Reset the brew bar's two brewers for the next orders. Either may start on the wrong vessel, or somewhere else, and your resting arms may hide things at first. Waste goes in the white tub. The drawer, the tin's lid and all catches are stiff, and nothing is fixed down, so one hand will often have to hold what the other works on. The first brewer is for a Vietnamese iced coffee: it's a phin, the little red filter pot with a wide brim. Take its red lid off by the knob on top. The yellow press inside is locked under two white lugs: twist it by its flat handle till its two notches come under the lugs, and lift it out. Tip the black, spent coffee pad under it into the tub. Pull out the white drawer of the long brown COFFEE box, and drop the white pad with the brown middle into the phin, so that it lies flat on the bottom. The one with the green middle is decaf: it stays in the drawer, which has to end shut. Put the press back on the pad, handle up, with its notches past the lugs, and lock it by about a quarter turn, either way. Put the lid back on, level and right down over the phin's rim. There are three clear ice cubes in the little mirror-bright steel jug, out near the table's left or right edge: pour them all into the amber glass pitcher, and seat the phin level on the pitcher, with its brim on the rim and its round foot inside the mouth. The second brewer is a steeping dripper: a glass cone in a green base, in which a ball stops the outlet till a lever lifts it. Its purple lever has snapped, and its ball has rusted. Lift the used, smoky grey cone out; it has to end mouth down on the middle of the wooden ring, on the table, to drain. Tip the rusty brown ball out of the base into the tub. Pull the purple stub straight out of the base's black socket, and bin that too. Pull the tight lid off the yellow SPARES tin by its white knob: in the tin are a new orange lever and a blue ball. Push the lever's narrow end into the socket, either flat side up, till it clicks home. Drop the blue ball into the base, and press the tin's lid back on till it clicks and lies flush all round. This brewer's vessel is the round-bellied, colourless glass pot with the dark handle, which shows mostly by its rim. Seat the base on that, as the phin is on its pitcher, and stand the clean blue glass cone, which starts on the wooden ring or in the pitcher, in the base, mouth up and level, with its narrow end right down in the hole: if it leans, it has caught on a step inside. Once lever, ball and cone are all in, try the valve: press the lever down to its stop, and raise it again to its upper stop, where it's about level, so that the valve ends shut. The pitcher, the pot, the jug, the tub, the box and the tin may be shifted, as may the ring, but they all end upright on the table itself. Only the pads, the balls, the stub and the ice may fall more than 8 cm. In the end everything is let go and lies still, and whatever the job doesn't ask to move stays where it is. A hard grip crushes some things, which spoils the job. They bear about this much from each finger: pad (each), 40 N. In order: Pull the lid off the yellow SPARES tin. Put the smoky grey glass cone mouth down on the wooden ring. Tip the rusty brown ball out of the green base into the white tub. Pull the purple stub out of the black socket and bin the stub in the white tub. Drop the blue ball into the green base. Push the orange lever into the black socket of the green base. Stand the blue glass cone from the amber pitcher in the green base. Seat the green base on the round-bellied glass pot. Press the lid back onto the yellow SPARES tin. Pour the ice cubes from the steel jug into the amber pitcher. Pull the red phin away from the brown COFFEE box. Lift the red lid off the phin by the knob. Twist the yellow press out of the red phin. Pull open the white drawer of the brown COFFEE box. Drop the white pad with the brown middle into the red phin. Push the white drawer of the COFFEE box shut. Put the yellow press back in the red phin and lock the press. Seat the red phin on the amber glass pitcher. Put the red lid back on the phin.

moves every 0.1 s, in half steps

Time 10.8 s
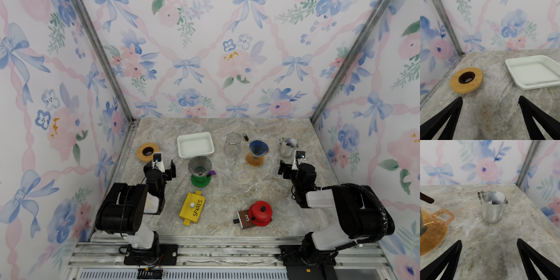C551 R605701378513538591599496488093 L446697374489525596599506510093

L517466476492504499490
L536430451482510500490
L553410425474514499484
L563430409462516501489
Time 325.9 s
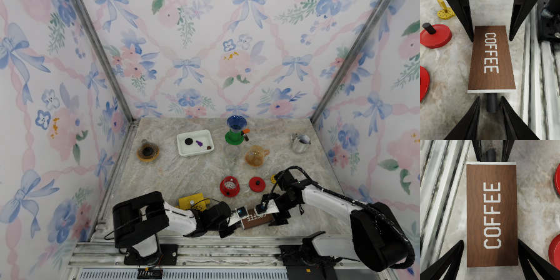C551 R565716317457590489474500596086 L535716310572567520527500404033

R501500506
R503500504500500498460 L502502500500500500467
R502500502500500498460 L502500500500500500467
R502500502500500498460 L502498500500500500484
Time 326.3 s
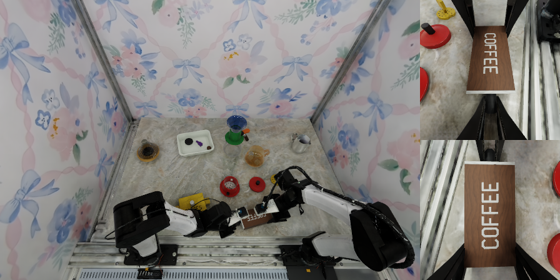C551 R565716318457590489474499597066 L536716310572567520527500404016

R502500502500500498460 L500498502500500500485
R502500502500500498460 L500498502500500500485
R502500500500500498460
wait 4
R512500502 L481500494
R521500505 L460500487
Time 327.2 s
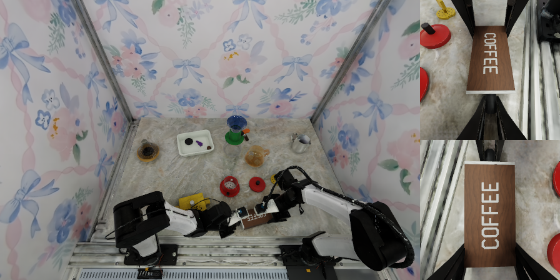C551 R565716318457590489474499596066 L535716309572567520527500404016

R529500508 L441500481
R537500507 L424502476
R537500507 L426502477
R535500506 L437502480
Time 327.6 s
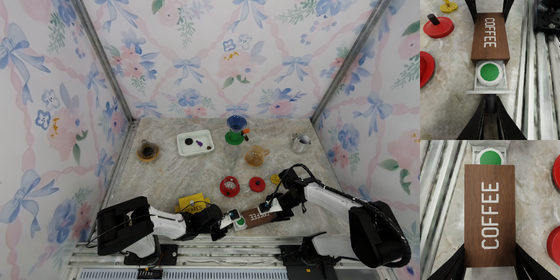C551 R569716319457590489473499596066 L526716307571567520527500404016

R529500506 L448502485
R523502505 L462504489
R521502503 L468504490
R521502503 L470504490
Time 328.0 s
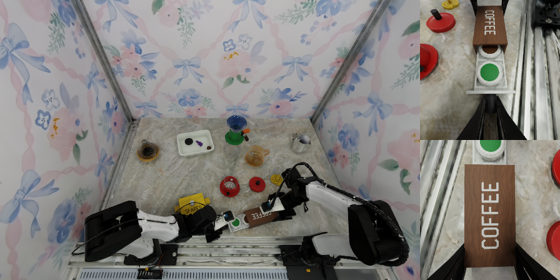C551 R571716319457589488473499596066 L522716305571567520527500404016

R521500503 L468504490
R521500503 L468504490
R519500504 L468504490
R519502504 L470504490
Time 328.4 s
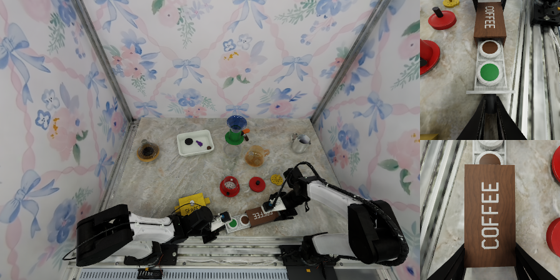C551 R573716320457589488473499596066 L518716304571567520527500404016

R519502504 L473504491
R516502502 L479506493
R514500502 L485506494
R512500502 L487506496
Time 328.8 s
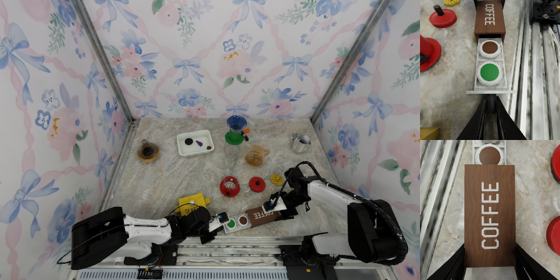C551 R573716320457589488473499596066 L517716304571567520527500404016

R512500500 L489506495
R512500500 L489504495
R510500501 L489506495
R508500501 L490504497
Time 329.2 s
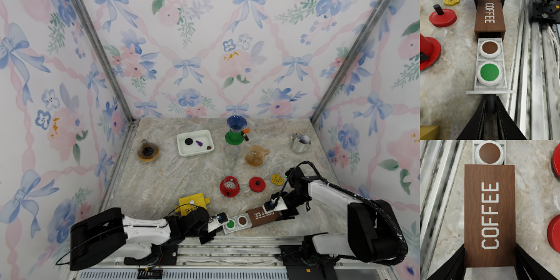C551 R574716320457590488473500596066 L516716304572567520527500404016

R506500501 L494502499
L498502498
L498504498
L496504499
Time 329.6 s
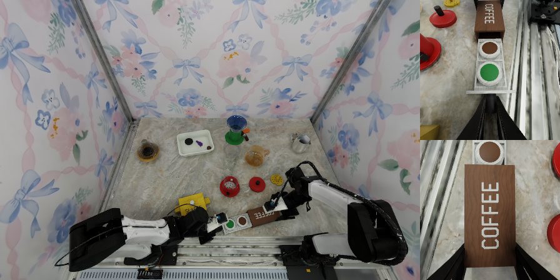C551 R574716320457589488473500596066 L516716304572566520527499404016

L498504498
L496504499
L496504499
L496504499
L496504499
L496504499
L496506499500500502519
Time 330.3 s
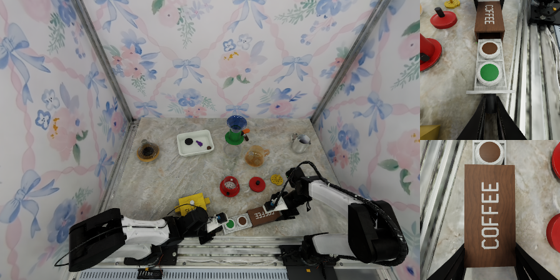C551 R575716320457590489473500596066 L516715304573566520526500404016

L496506499501500504519
L498504498500500502516
R494500499
R492500499 L504498501
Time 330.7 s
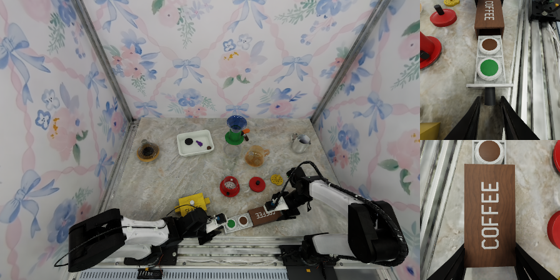C551 R576716320458590489474500597066 L515716304572566520526501404033

R492500499 L504498501
R494500499 L489472495
R494500501 L475444491
R494500501 L502410500497498504507
R494500501 L533398508494498513507
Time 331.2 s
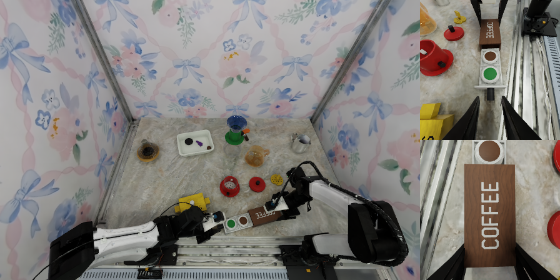C551 R576716320458590489474500597066 L516704304576562522527502404037

R496500501 L556416513489498524511
L556442511486498530507
L548500510486498530508
L548530510489496524500
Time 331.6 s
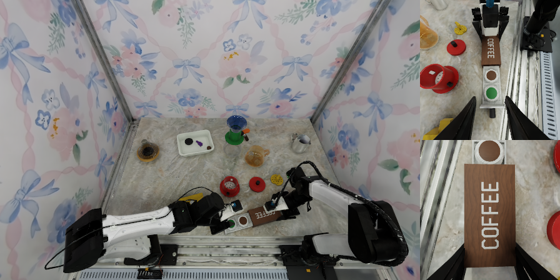C551 R576716320458590489474499597066 L527694308568571519526501403048

L535546506490496519500
L531544504494498513500
L538520509
L542512511499498496500
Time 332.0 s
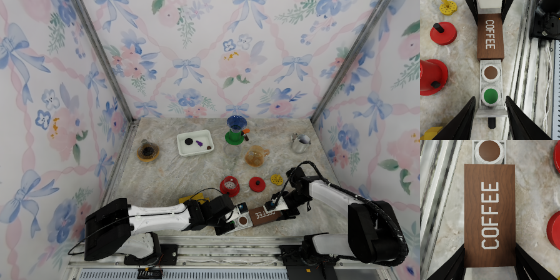C551 R575716320458590489474499596066 L529704308559579516526500403049

L542508511499498496500
L539502509501498494500
L538498509501498492500
L533498508501498492500
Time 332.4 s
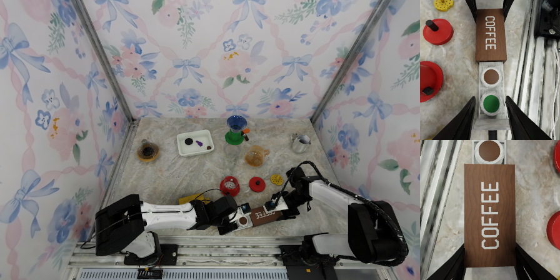C551 R575716320458590489474499596066 L532708309558580516526501403049

L531498506501498494500
L531500506
L533498506499498494500
L529494506499498494500
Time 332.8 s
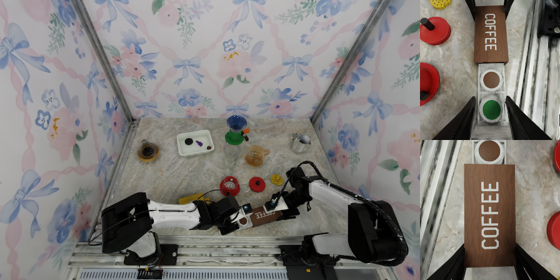C551 R575716320458590489474499596066 L533710309558580516526501403049

L525490505499498494500
L521488503499498494500
L519488504499498494500
L518488502499498494500
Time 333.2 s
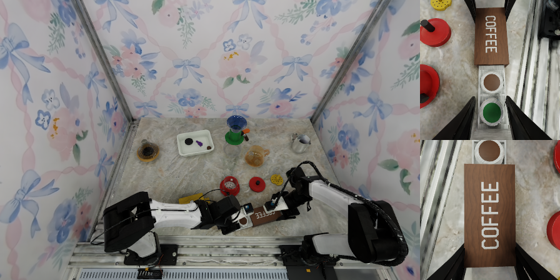C551 R575716320458590489474499596066 L535710310558580516526501403049

L516490502
L510494501
L504498499
hold
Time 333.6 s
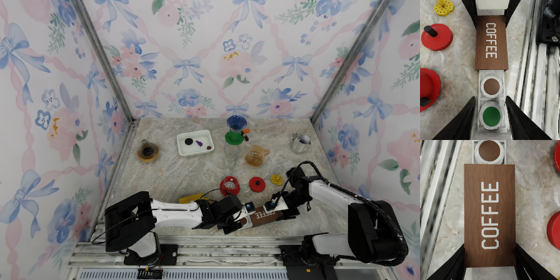C551 R575716320458590489474499596066 L536708310560579517527500404049

hold
L512510500500500500507
L521516503500500500507
L523516503500500500505
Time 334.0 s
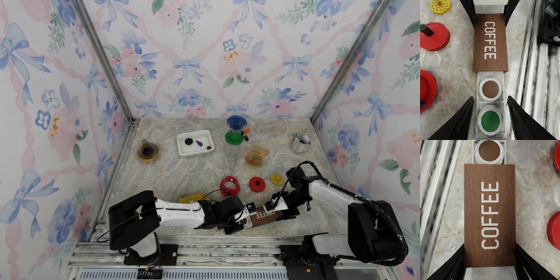C551 R575716320458590489474499596066 L538711310559579516527499404056

L521512505
L521506505
L519508506
L515508504
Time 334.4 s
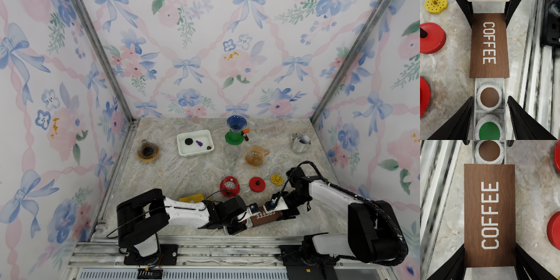C551 R575716320458590489474499596066 L541713310559579516527499404056

L511510505
L511510505
L513510504
L511508505
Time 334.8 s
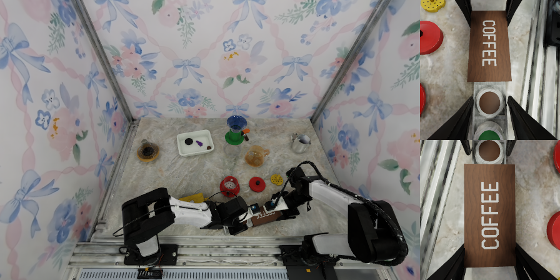C551 R575716320458590489474499597066 L542715311559579516527499404056

L506502503
L503500504
hold
hold
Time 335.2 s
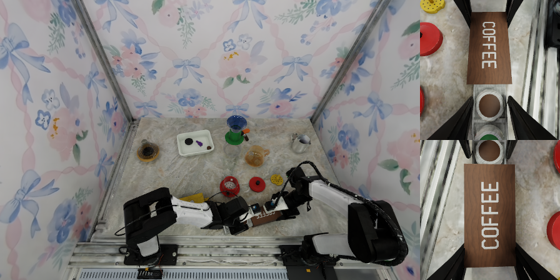C551 R575716320458590489474499597066 L543715311560579516527499404056

hold
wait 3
L498500500502500500495
L500500500502500500495
L498500500500500500493
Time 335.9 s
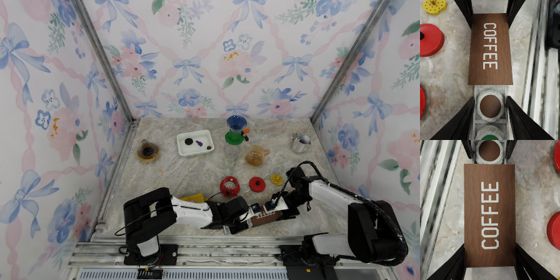C551 R575716320458590489474499597066 L543714311560578517527500404052

L498502498500500500493
L498502498500500500493
L498502498500500500493
L498502498500500500494
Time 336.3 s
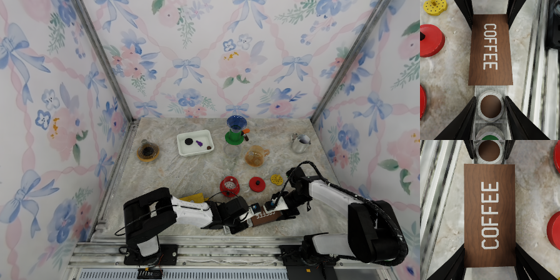C551 R575716320458590489474499597066 L543714311560578517527500404047

L498502498500500502495
L498504498500500502506
L498502498
L496504499
L496502499
L496504499
L496502499
L498502498
L498502498
L498504498
L498502498
L498502498
L498502498
L496502501
L496502501
L496482501
L498464500
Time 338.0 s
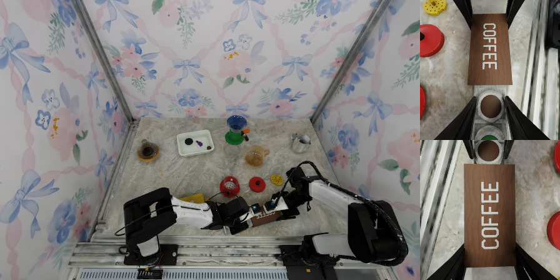C551 R575716320458590489474499597066 L543714311560578517527500404047

L495434507
L494408517
L492390547501494496500
L485388573501492496500
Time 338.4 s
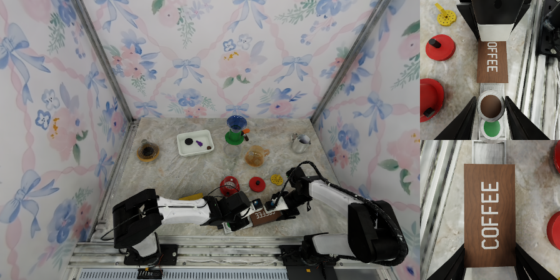C551 R575716320458590489474499597066 L542703314559579518529501404047

L473416588500490498500
L469442585500492500500
L471456574500496500500
L476466576500498500500
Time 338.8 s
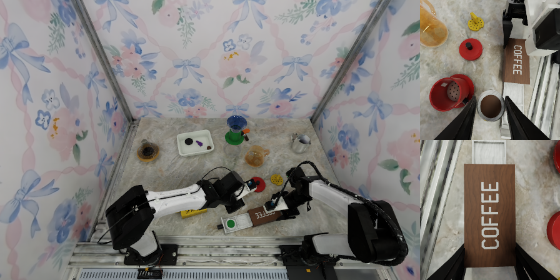C551 R575716320458590489474499597066 L537696328556579523538501407047

L482468581501498496500
L486478580501498496500
L491490556
L496496545
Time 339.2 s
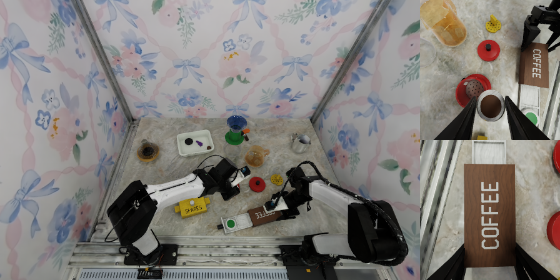C551 R575716320458590489474499597066 L533695340555580526542501409047

L501494538501504496500
L501494542501502496500
L503492542503502494500
L507488537503502494500
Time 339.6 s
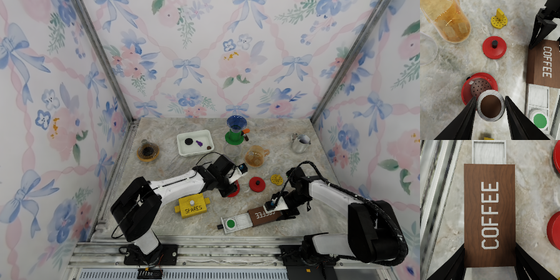C551 R575716320458590489474499597066 L530698344553581526544500410047

L509486535505502491500
L512482533505504491500
L513480535507502491500
L513480537507502491500
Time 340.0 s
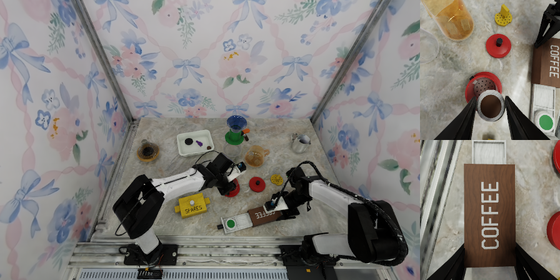C551 R575716320458590489474499597066 L529699346552582526544500410047

L513480535507502489500
L512478531507502489500
L516476526507504489500
L517476522507504491500
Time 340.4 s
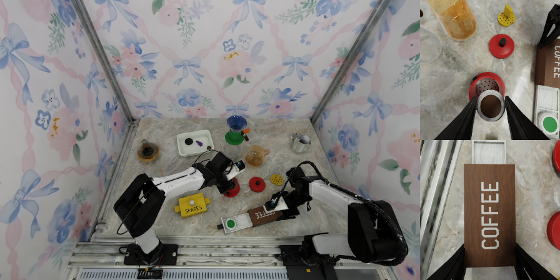C551 R575716320458590489474499597066 L529700348552581526545500411047

L517476520507504491500
L517476520507504491500
L517476520507504491500
L514478518505504491500
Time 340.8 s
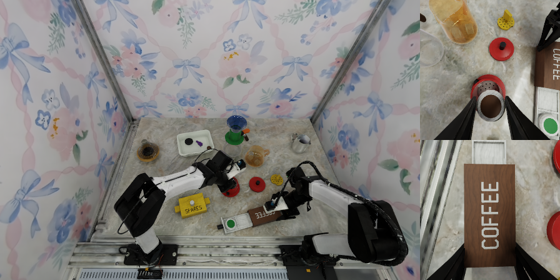C551 R575716320458590489474499597066 L530698350554580527544500410047

L509486511503502494500
L504494503
hold
hold
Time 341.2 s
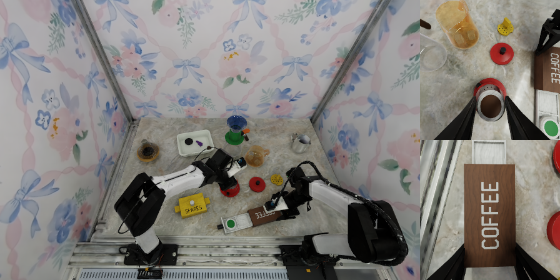C551 R575716320458590489474499597066 L531696351556578527543500410047

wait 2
L500510500
L500516502
L501522504
L498522502
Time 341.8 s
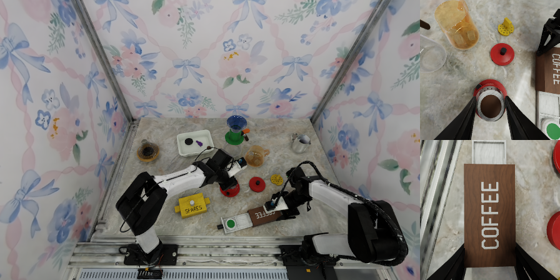C551 R575716320458590489474499597066 L532698351556578527543500410047

L496522501
L494524497
L492530497
L491530493
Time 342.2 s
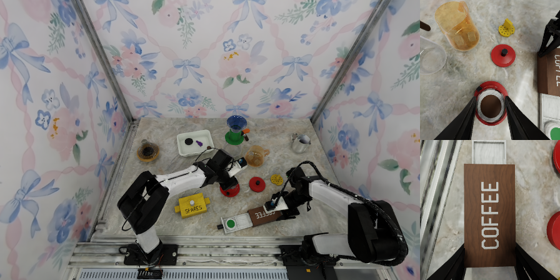C551 R575716320458590489474499597066 L532699352557577528543501410047

L489526493
L491520493
L491516493
L489518491
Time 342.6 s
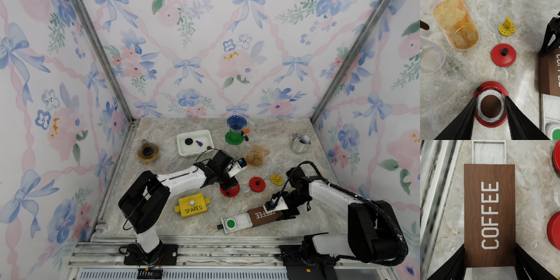C551 R575716320458590489474499597066 L533699352557577528543501410047

L489518491
L489516493497500504514
L494508497498500502513
L496504499500500502509
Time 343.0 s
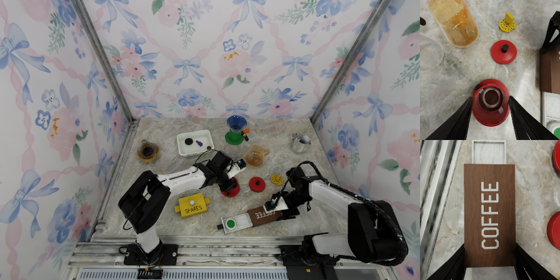C551 R575716320458590489474499597066 L531701352556578527543501410059

L497504496
L498504498
L500500500
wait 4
L500470500
L500440498
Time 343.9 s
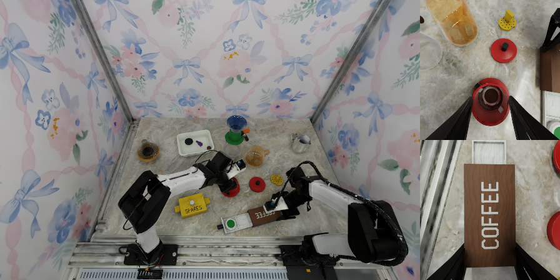C551 R575716320458590489474499597066 L531702351555579527543500410059

L488442473502502498493
L477446449505506491493
L464464424505508489500
L471484433501508494500
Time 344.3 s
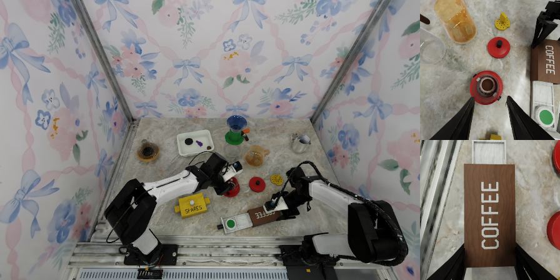C551 R575716320458590489474499597066 L526697344557578527542501409053

L481490434503510492492
L485488431504510487492
L475490415504512485495
L488480437504510485500
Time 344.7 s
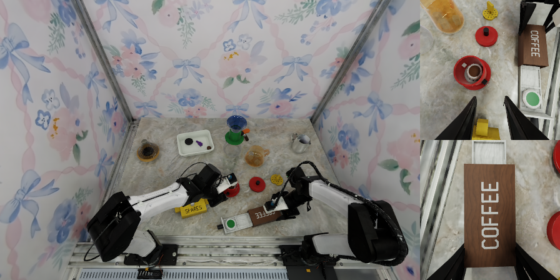C551 R575716320458590489474499597066 L520699333559577525538500408046

L490478441506508485492
L488484437504508485492
L475494419502510486495
L482490442502506488500
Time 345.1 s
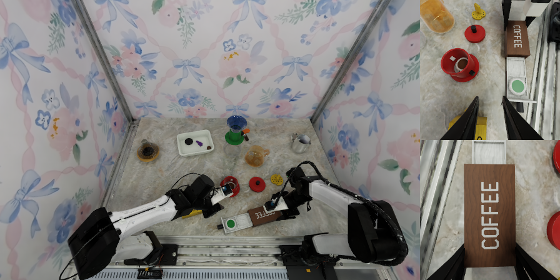C551 R575716320458590489474499597066 L516698322563574523533501406038

L487498445502504486500
L484512442500504488500
L477524432500506488500
L486512453501502490500
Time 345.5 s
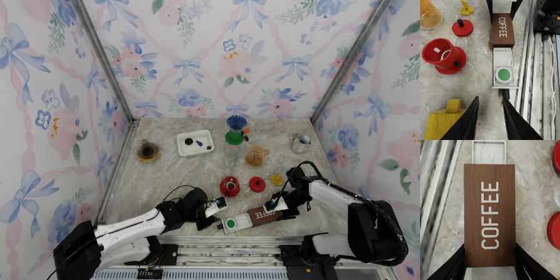C551 R575716320458590489474499597066 L512702311567572520528500404038

L494510469503500490500
L497510478503498490500
L495516476503498490500
L495512480503498490500
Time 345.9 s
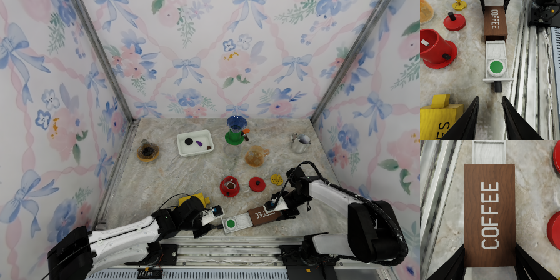C551 R575716320458590489474499597066 L509707306568570519526500404038

L500504488503498490500
L503500492503498490500
L505498493501498492500
L505498491501498492500
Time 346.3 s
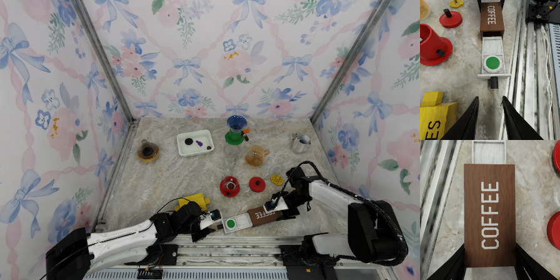C551 R575716320458590489474499597066 L509709304570569519525500403038

L503498492501498492500
L501500492503496492500
L503498496501496492500
L506494499501496494500
